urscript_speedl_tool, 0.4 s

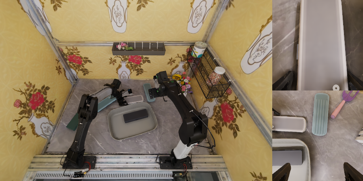R 146 682 537, -13 88 47, 97 1 25, 90. L -91 870 614, 55 83 9, 18 -1 -98, 89. Camera 885, 0 77 64, 100 0 0

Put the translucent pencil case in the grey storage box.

speedl(in_tool([0.000, 0.000, 0.000, 0.00, 0.00, 0.00]), a=5) # right
rq_move(0) # right
speedl(in_tool([-0.001, 0.001, 0.000, 0.00, -0.01, -0.01]), a=5) # left
rq_move(1) # left
